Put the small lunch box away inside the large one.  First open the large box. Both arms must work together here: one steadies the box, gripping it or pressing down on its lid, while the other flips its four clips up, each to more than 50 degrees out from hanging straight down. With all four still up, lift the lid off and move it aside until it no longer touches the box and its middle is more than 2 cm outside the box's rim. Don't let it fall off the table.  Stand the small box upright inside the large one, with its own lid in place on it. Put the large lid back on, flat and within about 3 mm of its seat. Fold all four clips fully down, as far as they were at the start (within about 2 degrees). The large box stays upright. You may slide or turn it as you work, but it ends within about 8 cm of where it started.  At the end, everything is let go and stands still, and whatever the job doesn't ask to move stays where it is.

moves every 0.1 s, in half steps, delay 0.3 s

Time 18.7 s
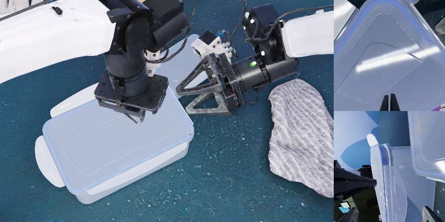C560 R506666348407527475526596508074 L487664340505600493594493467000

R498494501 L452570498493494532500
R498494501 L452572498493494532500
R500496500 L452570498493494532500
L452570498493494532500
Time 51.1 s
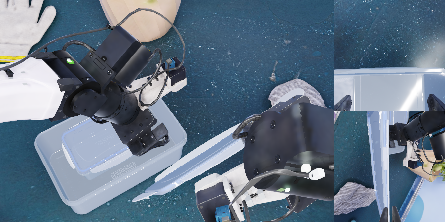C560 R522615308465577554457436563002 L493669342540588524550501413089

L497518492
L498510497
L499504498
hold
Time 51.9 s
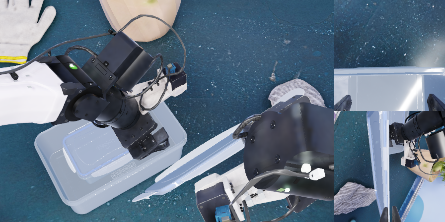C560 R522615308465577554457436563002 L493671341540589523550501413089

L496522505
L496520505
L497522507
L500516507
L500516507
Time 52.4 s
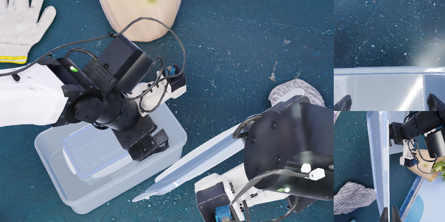C560 R522615308465577554457436563002 L493673341539589523550501413089

L499512506
L499512506
L500512507
L499512506
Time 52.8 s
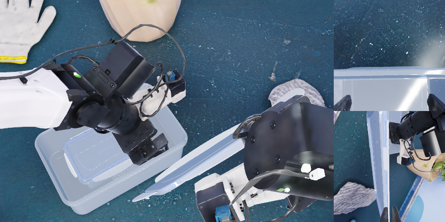C560 R522615308465577554457436563002 L493676341539589523550500413089

L499512506
L499508506
L499506506502502499514
L498502504
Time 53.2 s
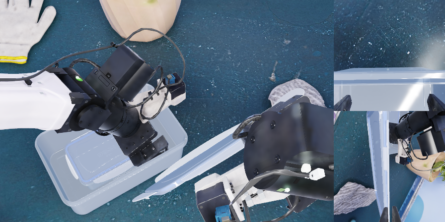C560 R522615308465577554457436563002 L493678341539589523550500413089

L498500504
L498500504
L498500504
L497502502
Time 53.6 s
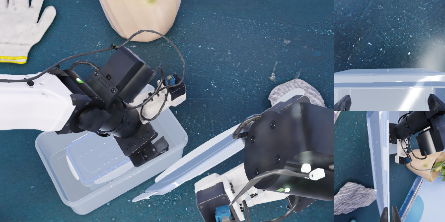C560 R522615308465577554457436563002 L493679341540589523550501413090

hold
hold
hold
hold
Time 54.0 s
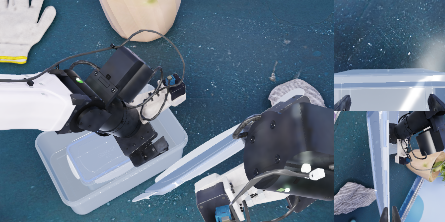C560 R522615308465577554457436563002 L493679341540589523549501413090

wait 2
L502494503
L506486505
L510466507
L514446509
L514418509
L512402506
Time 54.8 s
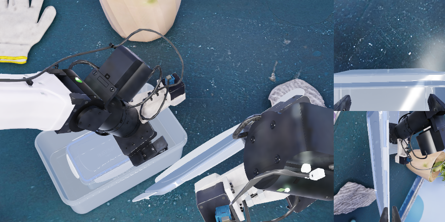C560 R522615308465577554457436563002 L493679341540589523549501413090

L506402501
L493398493
L478402484
L472404478
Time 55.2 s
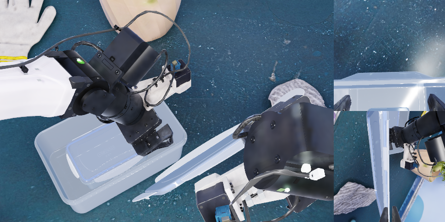C560 R522615308465577554457436563002 L495670343540589523549501413090

R486500501 L449422480500498503500
R471500501500496500499 L428444483498498504500
R458498503 L410462481495500506500
R462494503501496504499 L432476480495502506500
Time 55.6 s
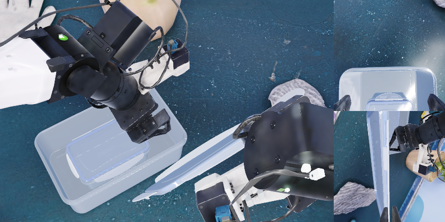C560 R522615308465577554456436563002 L493657342540589524549501413090

R452492512500498507499 L431486473494506505474
R442492525499500508499 L427488471494506505474
R429492534499502508499 L411484473494506505485
R437492526499500508499 L435478475495506504500
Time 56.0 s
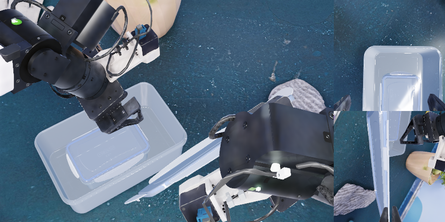C560 R518617308466577554454437562002 L481652343537589525552502414084

R436490524499498508499 L437480471495508504475
R434488528499498508499 L433484469494508505475
R427488535500500507499 L417480471494506505487
R438492527500498507499 L437482471495508504500
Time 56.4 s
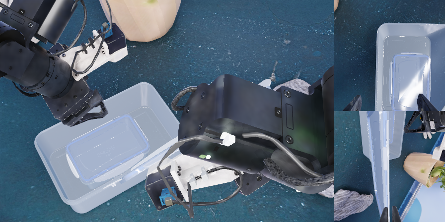C560 R510617313468578554455437564002 L469650342535591524552502415058

R438492527500498507499 L438484468494510502476
R436490531500498507499 L435482468494512502475
R427488538501500509499 L420478471494508502487
R439492529500500507499 L445478471496510501500
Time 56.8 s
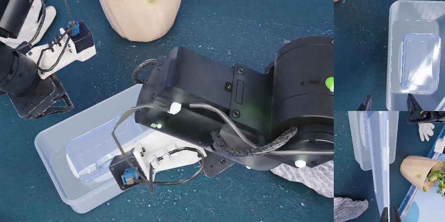C560 R502617318469578554456438564002 L457649341531592522553502415034

R441494531500500507499 L447472471497514500484
R440490533499500508499 L444468474500514500484
R429490542500500507499 L428464478500510500500
R442492532500500507499 L449468477500512500500
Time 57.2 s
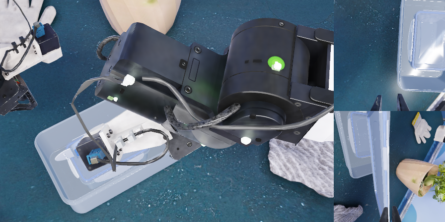C560 R493617323469578555456437565002 L444649340529594519554501416010

R440496533499500506499 L458470476499514498500
R445494533499500506499 L462476475497514500500
R443492537499500506499 L459478480496510498500
R451500531 L467478482496510498500
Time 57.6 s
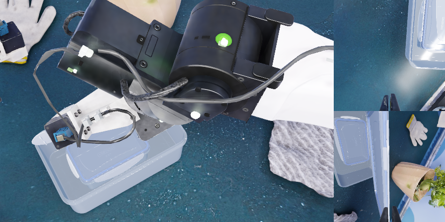C560 R485617329469578555458437565002 L432646339526594520554503416000

R467500519 L485480483498510497500
R472500515500500503499 L501482484499510496500
R475498513 L511482487499508496500
R475498516 L513482491498504494500
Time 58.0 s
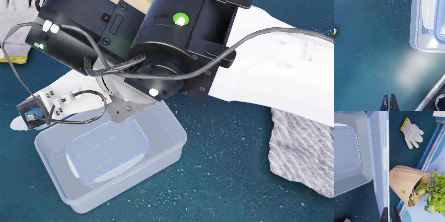C560 R477617335469577555459437566002 L423645337525595518553503415000

R477502516 L513482491498502494500
R481504514 L511484492498502494500
R481504511 L511486492
R481504511 L508492494
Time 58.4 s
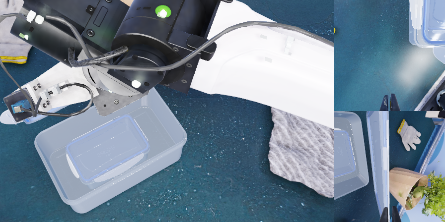C560 R474616337468577556460436565002 L422644337525595517550502413000

R483504510 L505496496
R487504507
R491504504
R494502502
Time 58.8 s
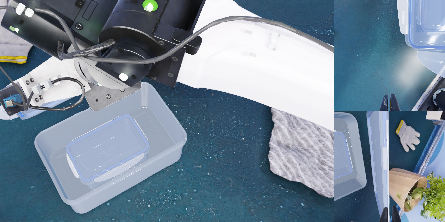C560 R472616339468577556460436565002 L423643336527595516549501413000

R494502502
R494502502
R494504502
R494502502
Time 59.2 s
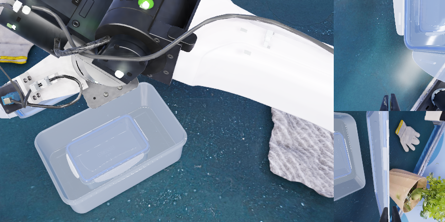C560 R471616339468577556460436565002 L424643335528595516549500413000

R496502501
hold
hold
hold
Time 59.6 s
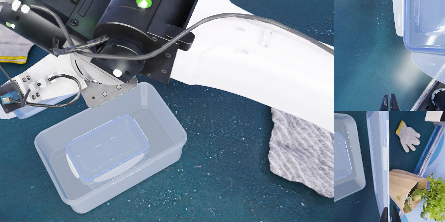C560 R471617339468577555460436566002 L424643335528595516549500413000

hold
R502526503
R506552508
R514568492
R520556476
R524524455509498516499
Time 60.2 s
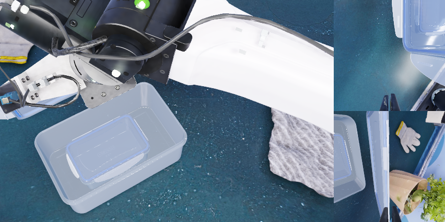C560 R470620340469578555459437566002 L424643335528595516549500413000

R529504445514498519499
R529498442516498518499
R522500455515502517499
R518506470513506515499
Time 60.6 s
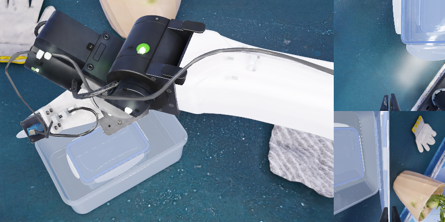C560 R475633336471579554456439566002 L424643336528595516549500413000

R516510478512506513499
R516508481511506512499
R515502484508506511499
R514500485507506510499
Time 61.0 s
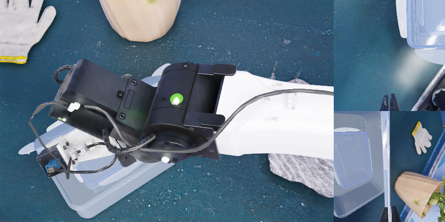C560 R478636329466575557458434562002 L424643336528595516549500413000

R514500485507504510499
R515502484506504508499
R515502484506504508499
R515500487505504506499
